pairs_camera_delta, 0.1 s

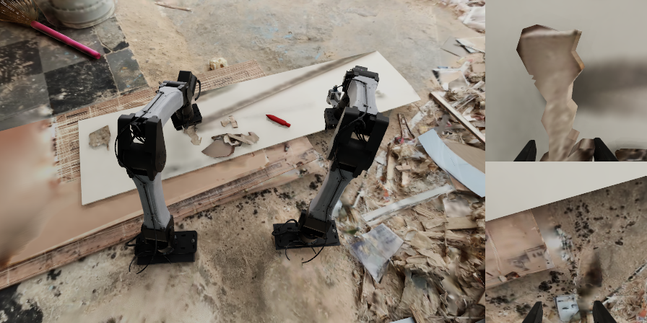R 325 -114 939, -3 45 89, 100 -6 6, 44. L -208 -139 1002, -9 27 96, 92 -34 18, 50. Camera 891, -1 -47 -88

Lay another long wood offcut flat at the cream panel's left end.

R: position x=-30 y=-7 z=-2 rotation rx=+2.0 ry=+0.5 rz=+0.2 grip=-1 | L: position x=-25 y=-1 z=-5 rotation rx=+1.1 ry=+2.5 rz=+1.8 grip=-6
